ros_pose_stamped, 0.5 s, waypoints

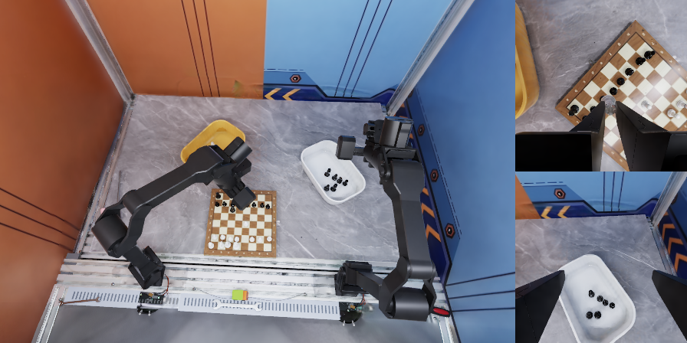R 355 -316 286, 76 -2 -65, -4 -100 -1, 86. L 260 60 142, 18 -18 -97, -72 -69 0, 8. Camera -105 -19 940, 47 1 -88, 5 -100 1
right_pose: {position: {x: 0.3545, y: -0.3163, z: 0.2858}, orientation: {x: 0.909, y: -0.018, z: 0.417, w: 0.004}}
right_gripper: {position: 0.0860}
left_pose: {position: {x: 0.2596, y: 0.0605, z: 0.1416}, orientation: {x: 0.912, y: -0.390, z: 0.119, w: 0.050}}
left_gripper: {position: 0.0082}

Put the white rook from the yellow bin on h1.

right_pose: {position: {x: 0.3545, y: -0.3163, z: 0.2859}, orientation: {x: 0.909, y: -0.018, z: 0.417, w: 0.004}}
left_pose: {position: {x: 0.1349, y: -0.0329, z: 0.1308}, orientation: {x: 0.818, y: -0.560, z: 0.106, w: 0.073}}
left_gripper: {position: 0.0016}
